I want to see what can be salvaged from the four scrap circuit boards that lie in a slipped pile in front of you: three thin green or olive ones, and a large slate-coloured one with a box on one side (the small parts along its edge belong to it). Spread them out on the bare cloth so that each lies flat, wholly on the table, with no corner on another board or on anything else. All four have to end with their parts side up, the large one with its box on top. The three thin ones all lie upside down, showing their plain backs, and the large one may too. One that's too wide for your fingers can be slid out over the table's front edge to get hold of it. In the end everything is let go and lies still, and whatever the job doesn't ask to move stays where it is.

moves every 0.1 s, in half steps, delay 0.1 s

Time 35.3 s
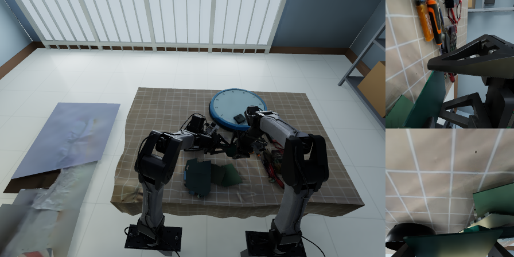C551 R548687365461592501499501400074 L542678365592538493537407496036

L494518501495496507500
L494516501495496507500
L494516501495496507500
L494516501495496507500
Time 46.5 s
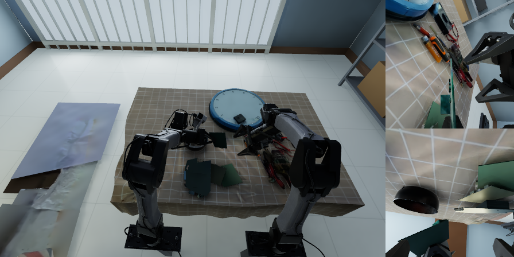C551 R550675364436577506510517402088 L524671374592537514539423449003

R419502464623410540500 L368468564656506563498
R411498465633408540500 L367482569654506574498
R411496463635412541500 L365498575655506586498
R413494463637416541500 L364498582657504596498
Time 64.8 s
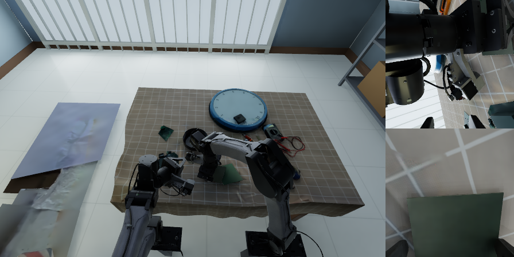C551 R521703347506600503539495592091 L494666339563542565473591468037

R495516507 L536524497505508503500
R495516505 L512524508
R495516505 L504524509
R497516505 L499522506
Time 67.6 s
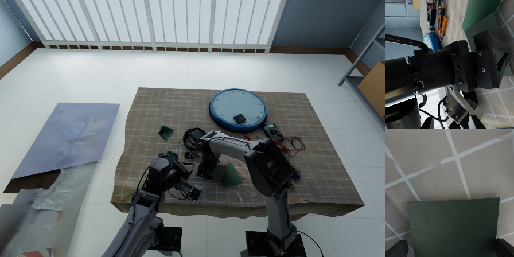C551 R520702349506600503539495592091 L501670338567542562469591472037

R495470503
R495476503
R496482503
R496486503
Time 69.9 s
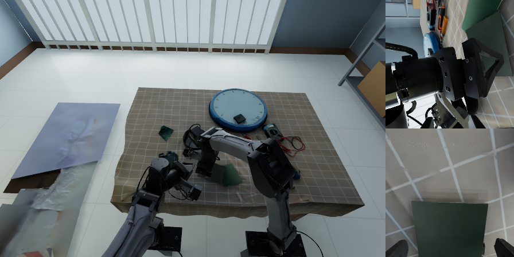C551 R518698351503600506536494593091 L501670338567542562469591472037

R507544492495500495500
R507546492495500495500
R507548492495500495500
R508550490495500495500
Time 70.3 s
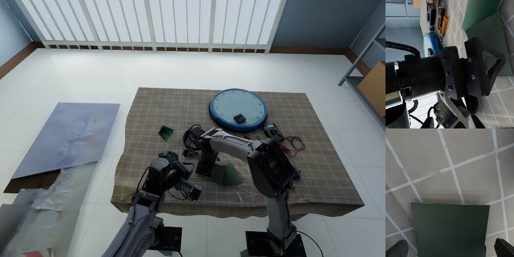C551 R518699351502600506536494593091 L501670338567542562469591472037

R508550490493500495500
R508546490493500495500
R509544492493500495500
R508544490492500493500
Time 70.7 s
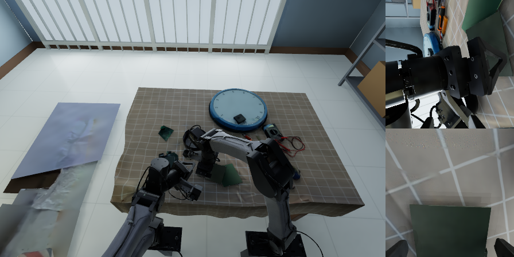C551 R518699351502600506536493593091 L501670338567542562469591472037

R508544490492500493500
R508540490492500493500
R509528492495500495500
R504510497
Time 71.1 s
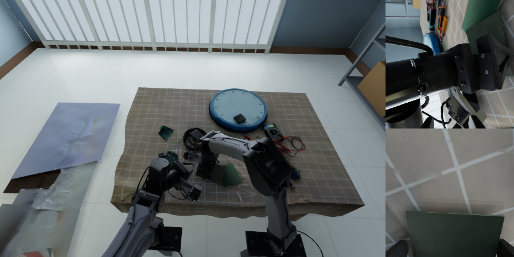C551 R519704350504600504536495593091 L501670338567542562469591472037

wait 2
R500504502
R500506502
R500506502
R500506502
R502506502
R502506502
R502506502
R500506500
R502506500
R502506500
R502506500
R502506500
R502506500
R502506500
R502506500
R502506500500500500481
R502506500500500500481
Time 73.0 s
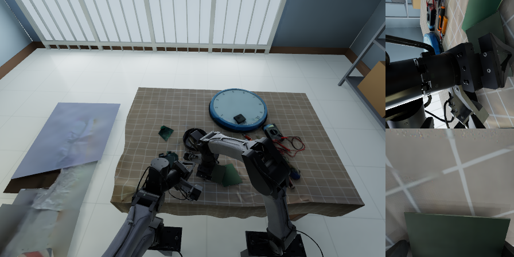C551 R519705349504600503536496593088 L501670338567542562469591472037

R503504504502500500489
R503504504502500498489
R503504504502498498489
R503504504
R503504504
R503504504
R503504504
R503504504
R503504504
R503504504
R503504504
R503504504
R503504504
R503504504
R503504504
R503504504
R503498504
R503492504
R503480504502500498490
R503466505502502500490
R504456507500528502490
R506448509497554507490
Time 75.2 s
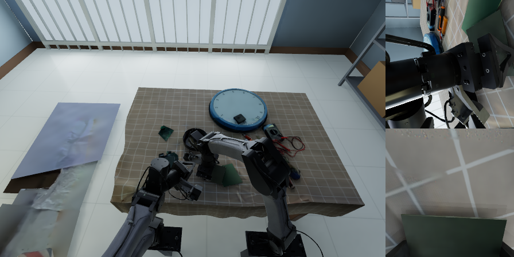C551 R519705349504600502537497593085 L501670338567542562469591472037

R510440510492596512490
R513438514487628517490
R515434511479646519490
R510432510475652519490
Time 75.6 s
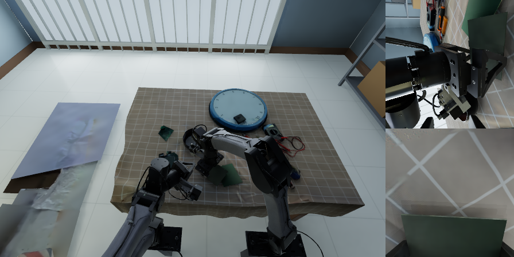C551 R521702350500600497572502570085 L501670338567542562469591472037

R508430507471654518490
R507428505469654517490
R507428505464652514490
R508424507462650514490
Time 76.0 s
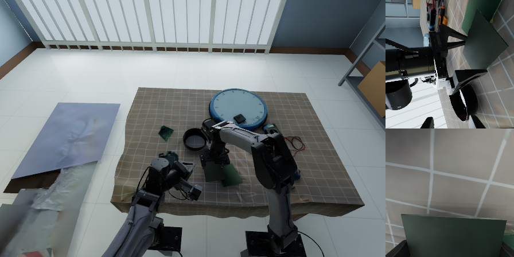C551 R524699352488599488599512503085 L501670338567542562469591472037

R506422509464634512490
R506424507464618512490
R501426504474588512490
R498432500480564510490
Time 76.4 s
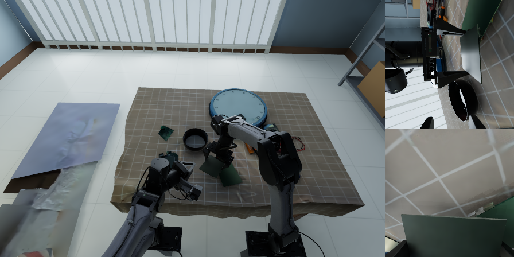C551 R526696354476596483580510441085 L501670338567542562469591472037

R495438495488540509490
R493440495493524508490
R495440495499514506490
R497442496501508506490
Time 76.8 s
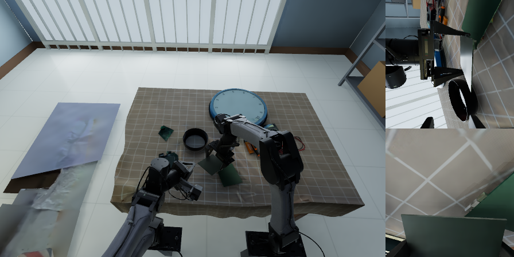C551 R526695354471594482568507427085 L501670338567542562469591472037

R497442496501506506490
R497442496503506505490
R498448498503504504490
R500462500
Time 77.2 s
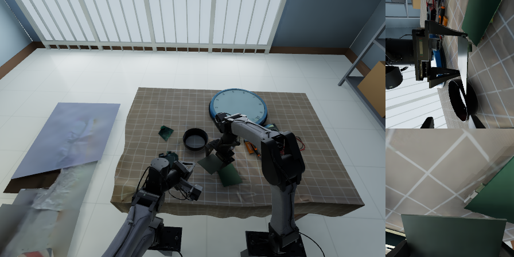C551 R526691353469593482566507425085 L501670338567542562469591472037

R502484500
R503502495
R504508497
R500508500
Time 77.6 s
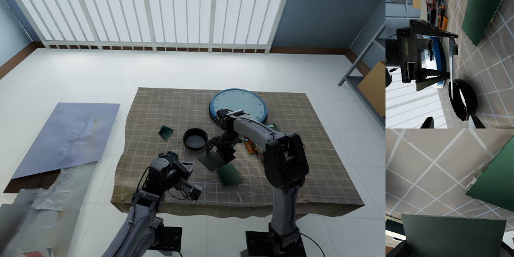C551 R526687354468593484565509424085 L501670338567542562469591472037

R500508500
R500508502
R500508502
R500508502
R500508502
R500508502
R500508502
R500506502 L508498509504500497500
R500506502 L516496517507500494500
R500506500 L533502532511498492500
R500506502 L542508546512496489500
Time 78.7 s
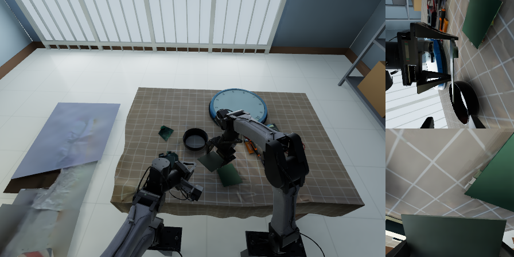C551 R526687353468593483565508424085 L503671338569541560469591473037

R500506502 L539512551508492490500
R500506500 L529506553510486490500
L523496550511486492500
L522492546511486494500
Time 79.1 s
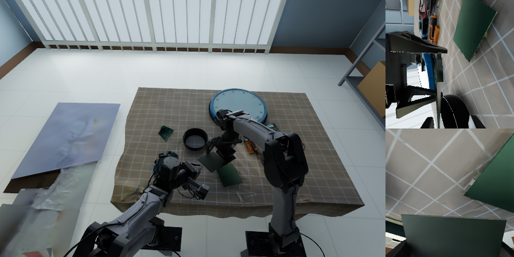C551 R526687353468593483565508424085 L509679341570544556469590468037

L515488542511488494500
L511480541513488493500
L505476534511488494500
L502474530511490494500
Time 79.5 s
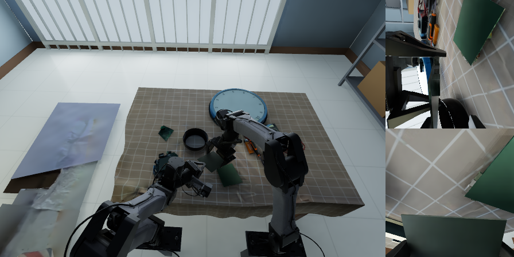C551 R526687354469593483565508424085 L512682344569544557469590468037

L501472526511492496500
L499474525509492496500
L499476523509492496500
L499476525509492496500
